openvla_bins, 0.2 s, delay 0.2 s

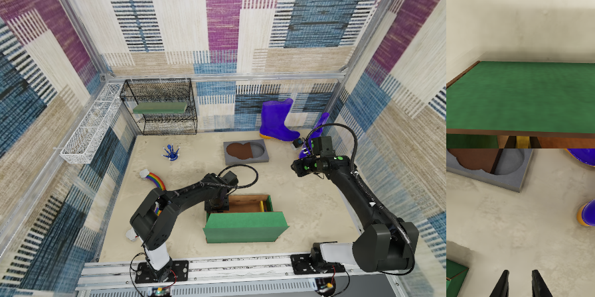R 319 78 833, -20 11 97, 93 -30 23, 21. L -28 282 853, -2 63 78, 100 -1 3, 8. Camera 878, -1 -63 -77

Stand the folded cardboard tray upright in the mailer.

128 128 128 128 128 128 61 129 129 128 128 129 128 61
